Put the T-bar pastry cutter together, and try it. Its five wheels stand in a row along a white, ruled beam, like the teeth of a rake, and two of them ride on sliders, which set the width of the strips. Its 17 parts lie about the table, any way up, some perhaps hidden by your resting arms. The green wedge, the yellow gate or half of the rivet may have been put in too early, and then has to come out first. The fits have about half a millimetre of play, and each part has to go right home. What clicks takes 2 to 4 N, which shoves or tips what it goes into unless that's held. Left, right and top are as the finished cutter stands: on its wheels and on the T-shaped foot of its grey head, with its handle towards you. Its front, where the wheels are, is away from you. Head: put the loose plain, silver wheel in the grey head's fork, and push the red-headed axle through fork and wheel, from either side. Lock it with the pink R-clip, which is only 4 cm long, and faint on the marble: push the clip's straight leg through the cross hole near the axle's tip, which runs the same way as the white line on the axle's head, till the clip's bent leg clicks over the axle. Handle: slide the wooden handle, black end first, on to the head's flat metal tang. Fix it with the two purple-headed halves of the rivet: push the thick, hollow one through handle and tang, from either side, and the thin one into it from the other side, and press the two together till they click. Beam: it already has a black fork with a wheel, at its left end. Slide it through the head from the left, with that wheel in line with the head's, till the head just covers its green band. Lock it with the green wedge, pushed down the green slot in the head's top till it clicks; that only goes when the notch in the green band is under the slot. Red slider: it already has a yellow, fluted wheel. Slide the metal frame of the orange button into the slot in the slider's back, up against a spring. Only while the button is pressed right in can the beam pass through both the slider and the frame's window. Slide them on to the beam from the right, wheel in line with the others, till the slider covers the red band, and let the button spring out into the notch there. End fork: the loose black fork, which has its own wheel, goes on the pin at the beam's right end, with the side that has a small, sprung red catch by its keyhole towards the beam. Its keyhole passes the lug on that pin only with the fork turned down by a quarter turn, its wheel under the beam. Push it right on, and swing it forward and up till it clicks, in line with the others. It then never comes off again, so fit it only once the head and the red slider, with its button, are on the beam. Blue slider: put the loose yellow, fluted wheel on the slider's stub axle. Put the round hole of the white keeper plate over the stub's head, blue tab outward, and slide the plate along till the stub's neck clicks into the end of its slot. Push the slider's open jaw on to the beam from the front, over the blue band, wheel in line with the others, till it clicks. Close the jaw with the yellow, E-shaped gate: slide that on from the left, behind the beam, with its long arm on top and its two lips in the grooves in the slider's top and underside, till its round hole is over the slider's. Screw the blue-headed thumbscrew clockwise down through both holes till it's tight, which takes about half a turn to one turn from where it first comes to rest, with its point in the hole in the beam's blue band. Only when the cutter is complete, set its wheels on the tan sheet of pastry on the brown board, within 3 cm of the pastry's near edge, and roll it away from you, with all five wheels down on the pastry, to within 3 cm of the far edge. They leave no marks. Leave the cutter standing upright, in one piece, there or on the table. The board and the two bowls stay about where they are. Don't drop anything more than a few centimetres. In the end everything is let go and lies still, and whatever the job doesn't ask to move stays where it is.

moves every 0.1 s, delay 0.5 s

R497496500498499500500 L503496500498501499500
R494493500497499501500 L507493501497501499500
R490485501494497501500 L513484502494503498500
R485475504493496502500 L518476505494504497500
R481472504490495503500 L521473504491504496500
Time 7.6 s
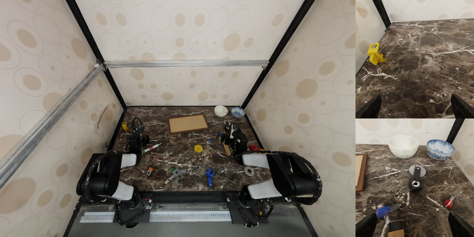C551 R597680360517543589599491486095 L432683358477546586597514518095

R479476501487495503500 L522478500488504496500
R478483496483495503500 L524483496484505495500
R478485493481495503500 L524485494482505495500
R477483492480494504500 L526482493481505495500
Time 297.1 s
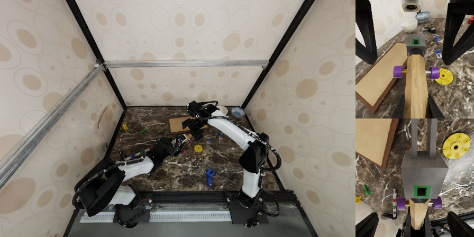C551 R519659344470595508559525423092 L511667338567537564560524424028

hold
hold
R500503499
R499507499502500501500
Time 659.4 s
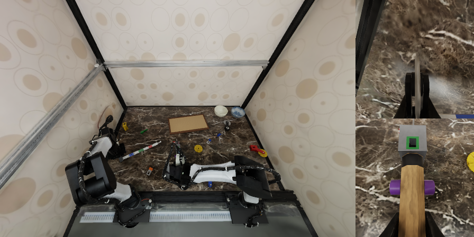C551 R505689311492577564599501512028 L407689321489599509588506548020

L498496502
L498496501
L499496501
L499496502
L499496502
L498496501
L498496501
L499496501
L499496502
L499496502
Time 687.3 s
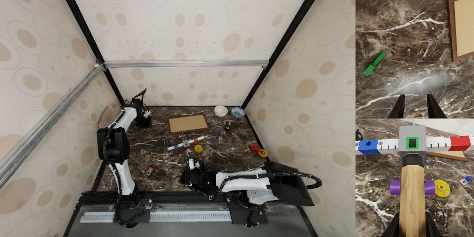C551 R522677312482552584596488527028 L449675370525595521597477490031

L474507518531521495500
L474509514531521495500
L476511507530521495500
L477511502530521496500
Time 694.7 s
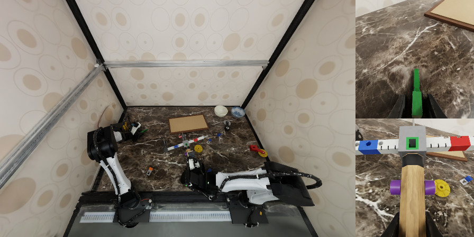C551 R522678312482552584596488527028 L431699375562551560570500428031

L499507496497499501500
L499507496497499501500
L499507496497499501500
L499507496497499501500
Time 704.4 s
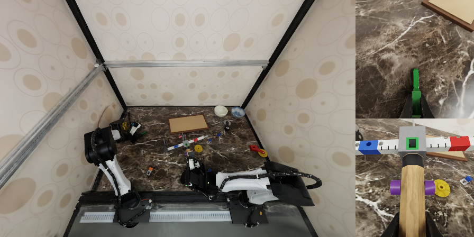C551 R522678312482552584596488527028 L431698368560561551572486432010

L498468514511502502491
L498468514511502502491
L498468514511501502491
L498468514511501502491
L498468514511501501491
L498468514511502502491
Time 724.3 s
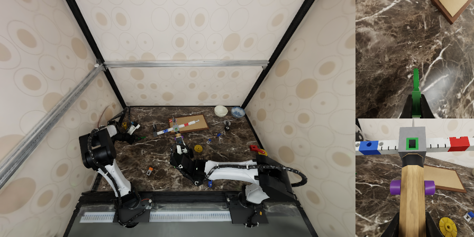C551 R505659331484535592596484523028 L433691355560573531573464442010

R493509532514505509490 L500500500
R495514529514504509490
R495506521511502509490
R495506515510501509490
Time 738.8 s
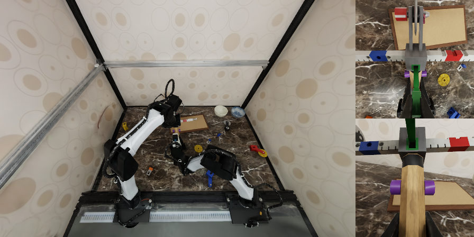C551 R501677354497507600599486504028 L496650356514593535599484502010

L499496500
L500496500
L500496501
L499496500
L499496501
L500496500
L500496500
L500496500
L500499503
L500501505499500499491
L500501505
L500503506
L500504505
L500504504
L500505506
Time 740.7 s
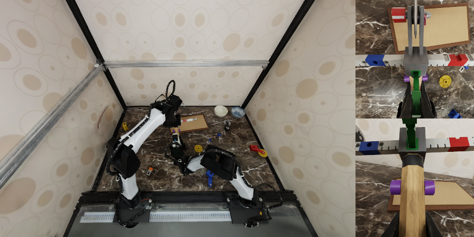C551 R501677354497507600599486504028 L496651358515593534599484501010

L499502501
L499502501
L499502501
L499502501
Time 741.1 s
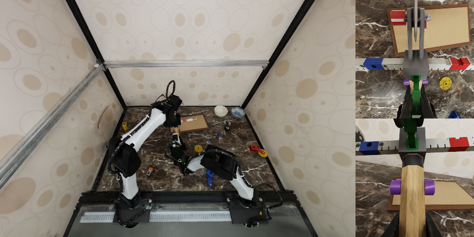C551 R501677354497507600599485504028 L497653359515593534599484502010

L499502501
L499502501
hold
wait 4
L499500499499500500514
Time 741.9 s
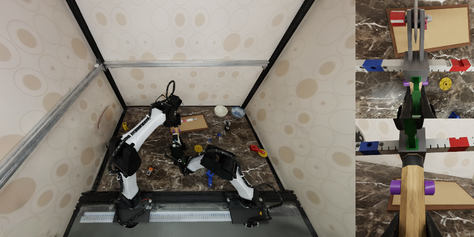C551 R501677354497507600599485504028 L497653359515593534599483502010

L499500499499500500511
L499500499499500500509
L502499498
L503498497
L503498497
L503498497
L503498497
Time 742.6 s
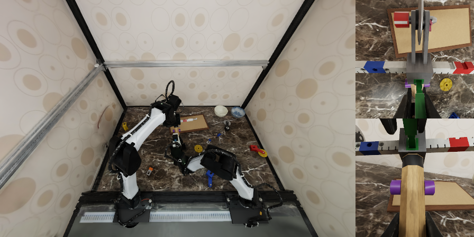C551 R501677354497507600599486504028 L496654360515593534599483503021

L503498497
L502498497
L502498498
hold
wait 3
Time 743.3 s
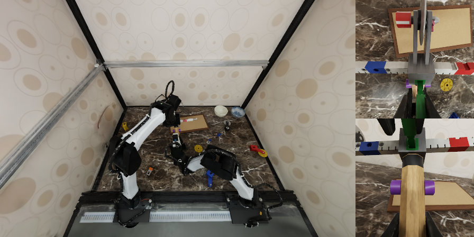C551 R501677354497507600599486504028 L496653360515593534599483503021

L501495498
L500490497
L499482494
L498477492
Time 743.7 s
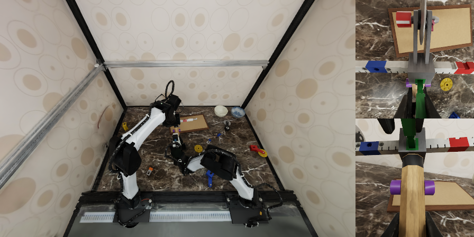C551 R501677354497507600599486504028 L496653360515593533599483503021

R498499496498497500490 L485476491499499501500
R497497492495495499490 L473476490499497501500
R497497492495494499490 L473483491498498502500
R495491488493492500490 L465489496499497501500
R492486484491490501490 L461492501501497500500
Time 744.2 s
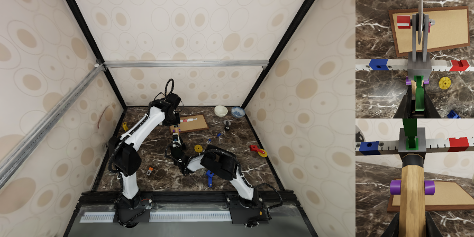C551 R501677354497507600599486504028 L495648359515593534598483503021

R491486482490490502490 L463495502502497499500
R490488481489490501490 L462502504502497500500
R491493480487491500490 L465506507503498499500
R494498481487492499490 L470507509503499499500
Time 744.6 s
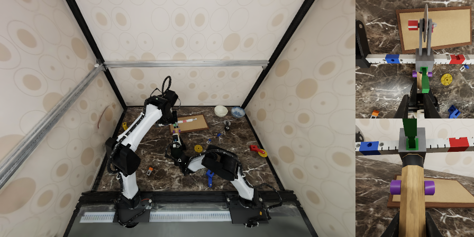C551 R502678353494512599598484508028 L489645358512594531599485505021

R494497479485492499490 L472505510504499499500
R493495478483492499490 L475503511505500498500
R491492476481493500490 L484500508505500498500
R489488476480493501490 L492495505505501498500
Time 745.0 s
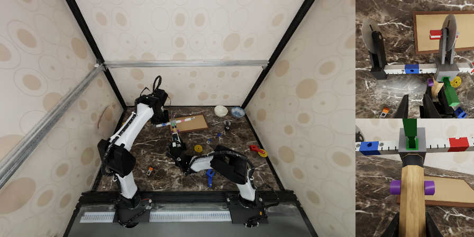C551 R499674349485521597598488517028 L476647359509595530599487511021

R490489475479495501490 L500491503506501498500
R493492474478496499490 L501491501505501498500
R495497473477498498490 L501492500505501498500
R496500471476500496490 L501492500504501498500
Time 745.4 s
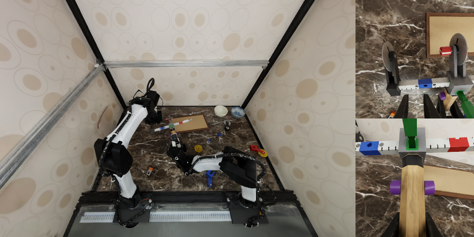C551 R497675343479537591596489526028 L466652362508595529598488514021

R498508471475502495490 L501493500504501498500
R499516473477503495490 L501492500504500498500
R503523478481503494490 L501492500504500499500
R508533483487502492490 L501493500504500499500
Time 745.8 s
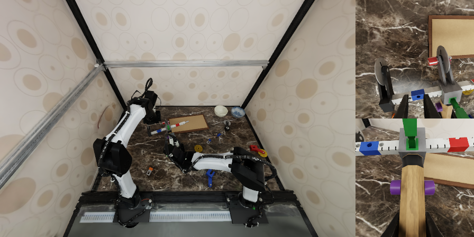C551 R492674337474555580595497532028 L466652363508595530598487513021

R509532487492501492490 L501493500504500498500
R507525492496500494490 L500493500504500498500
R505519495499500495490 L501493500503500498500
R505518496500500495490 L501492499503500498500
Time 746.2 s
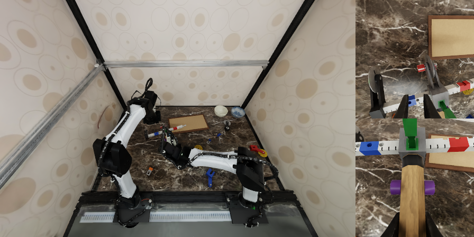C551 R489673331474570567595506531028 L466652363509595531598487512021

R504518497501500496490 L501492499503500498500
R504518497501500496490 L501492499503500499500
R504517498501499497490 L500492499503500499500
R503515499501499497490 L500492499503500499500
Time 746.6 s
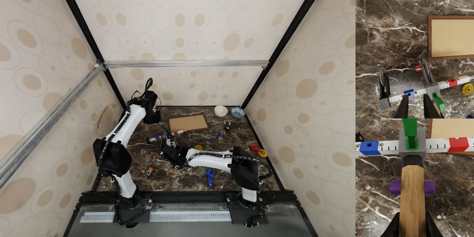C551 R490680329478576561595504530028 L466652363509595531598487512021

R503511499501499497490 L501492499503500498500
R503508499502500497490 L501492499503500498500
R503507499502500497490 L501492499503500498500
R504507499502500496490 L501492499503500498500
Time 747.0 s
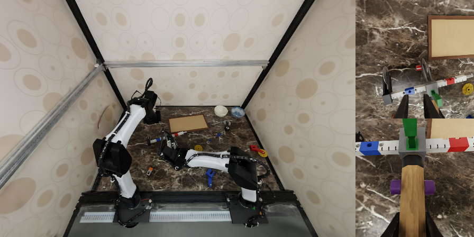C551 R491683328478576561596504529028 L466652363509595531598487512021

R505508499502500496490 L500492499504500499500
R505508499502500496490 L500493499503500499500
R505508499502500496490 L500494500503500499500
R505507499502500496490 L501496500
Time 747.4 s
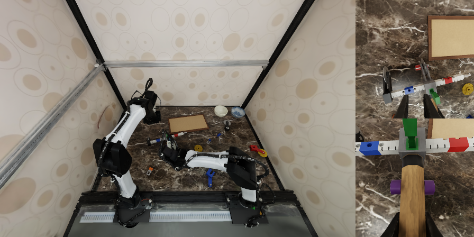C551 R490684328477576561595505530028 L466652363509595531598487512021

R505507499502500496490 L501496500
R505507499501500496490 L501496500
R505508499501500495490 L500496500
R505507499502500495490 L501496500
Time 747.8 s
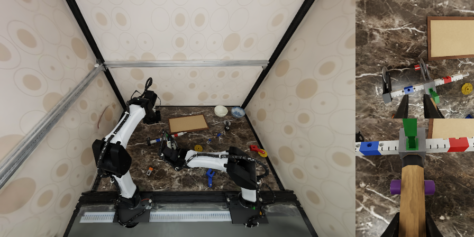C551 R490684328477576561595505530028 L466651363509594532598487512021

R505507499502500495490 L501496500
R505506499502500496490 L501496500
R505506499502500496490 L500496500
R505506499502500496490 L501496500
R505506499502500496490 L500496500
R505506499502500496490 L500497500
R505505499502500496490 L500497500
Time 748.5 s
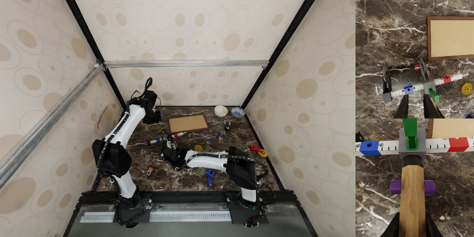C551 R490685328477576561595505530028 L466651363509594532598487512021

R505504500502500496490 L500497500
R504502502502500497490 L500497500
R503500503 L500497500
R503500503 L500497500
R503500503 L500498500
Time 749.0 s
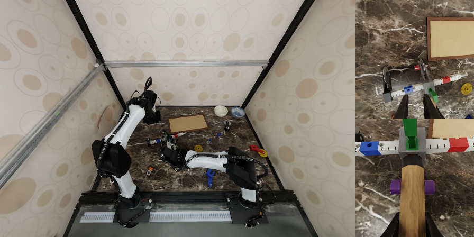C551 R490686327478577560595504530028 L466650363509594532598486512021

R503500503
R503500503
R503500502
R503500502
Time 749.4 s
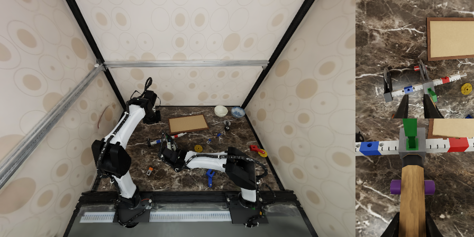C551 R491686327478577560595503530028 L466650363509594533598486512021

R502500501
hold
hold
R501502500
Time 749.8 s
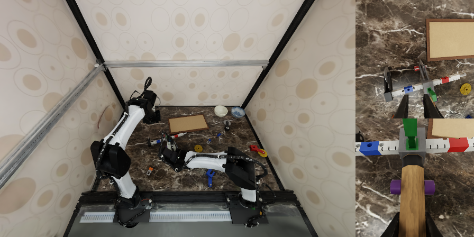C551 R491686328479576561595502530028 L466650363510594534598486512021

R502504500
R502506500
R502508500
R502509500
R502510500
R502508499
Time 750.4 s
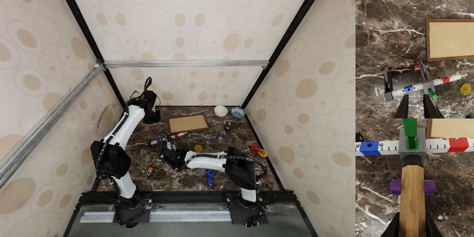C551 R491686328479576562595501530028 L466650363510594534598486512021

R502506499
R502505498
R503505498
R503505498
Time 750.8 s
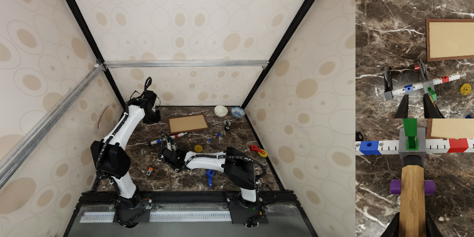C551 R491688328479575562595502530028 L466650363510594534598486512021

R503505498
R503505498
R503505498
R503504498
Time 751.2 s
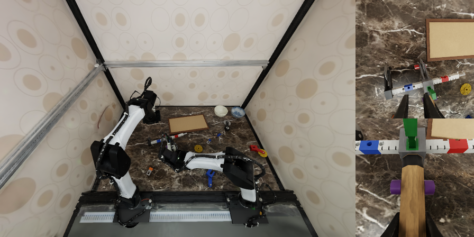C551 R491688328479575563595502530028 L466650363510594534598486512021

R503504498
R503504498
R503504498
R503504498
R503504498
R502504498498500499514
R502504498498500499511
R502504498498500499510
R503505497497499498500
R503506496497499498500
R503506496497499498500
R503506496497499498500
R504506496497499498500
R504506496497499498500
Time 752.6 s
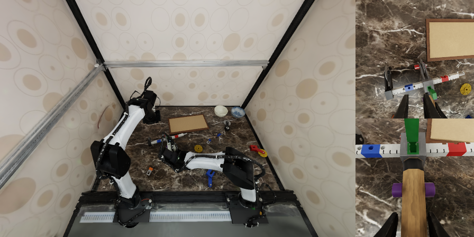C551 R490688329479574564596502529039 L466650363510594534598486512021

R503506496497499498500
R504506496497499498500
R503506496497499498500
R503506496497499498500
R503506496497499498500
R504506496497499498500
R503506496497499498500
R503506496497499498500
R503506496497499498500
R503506496497499498500
R503506496497499498500
R503506496497499498500
R503505497497499498500
R502504498
R501503498
R500502498
R500502499
hold
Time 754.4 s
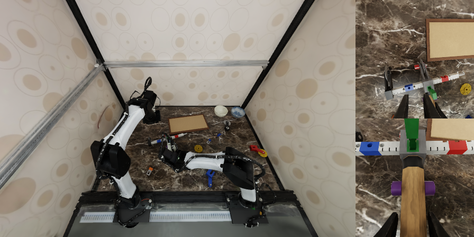C551 R491688328479575563596502530039 L466650363510594534598486512021

R501496497
R501491495
R502481491500500501500
R502471488
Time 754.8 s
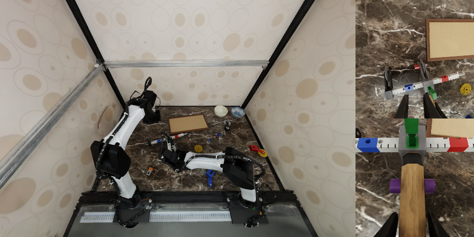C551 R491689328480576562595501530039 L466650363510594534598486512021

R504458483502497503500 L509499491498501502480
R508450481503494503500 L517498482496503504480
R513458483502490501500 L526499472493504506494
R518472485501487497500 L531499465492504508500
R519485487500485495500 L530498463492503509500
R519492487499482494500 L525508469493502509500
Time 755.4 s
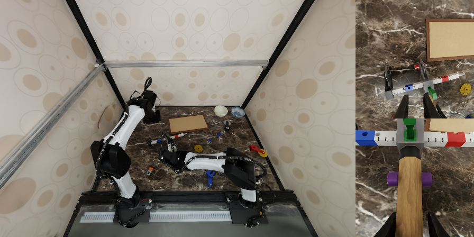C551 R493686325481577561595499531039 L466650363510594534598486512006

R518491488499480495500 L520518474493501509500
R513489492500482497500 L514523481494500508500
R513488494501480498500 L506524489495499507500
R514489492500477498500 L501522497498498505500
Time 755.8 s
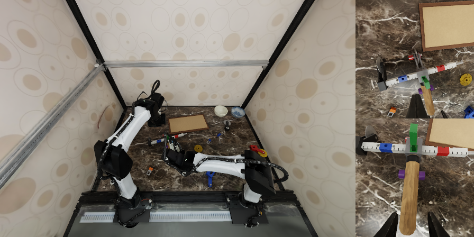C551 R497676320475576560591499540039 L477651354507596525599491505000

R518491491500474497500 L498516502499498504500
R517489491500473498500 L499511503500498503500
R515491490500472498500 L500505504501498503500
R515493489500471497500 L500505503500498503500
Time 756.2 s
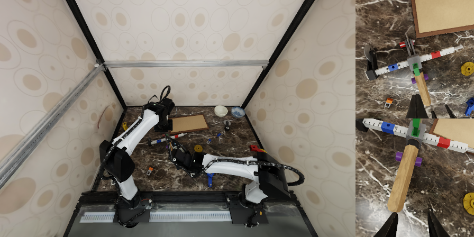C551 R504676317471579553583493556039 L483655346503598520600496502000

R516495488500471497500 L499506502500499503500
R518496487500470496500 L499506501499499503500
R520498486499470495500 L499506501499499503500
R520499486499470495500 L499506500499499503500
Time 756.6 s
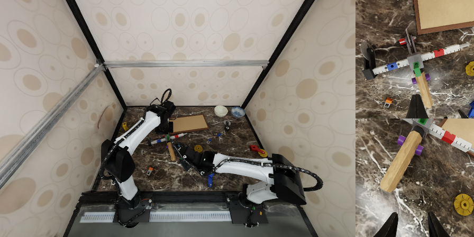C551 R512676314465582544568490573039 L483658346502598519600497503000

R521500485498470495500 L499506501499499503500
R521501484498469495500 L499506501499499503500
R522501483498469495500 L499506501499499503500
R522502482498469495500 L499506500499499503500
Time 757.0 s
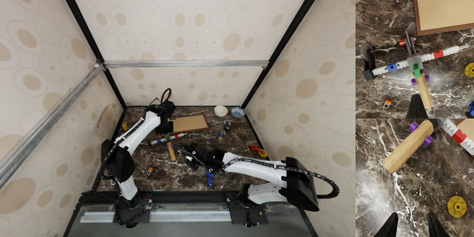C551 R519675313459585534547487588039 L483658347502598520600497503000

R523503481498469495500 L499506500499499503500
R523503481498469495500 L499506500499499503500
R524503481497469495500 L499506500499499503500
R524503481497469495500 L500506500499500503500
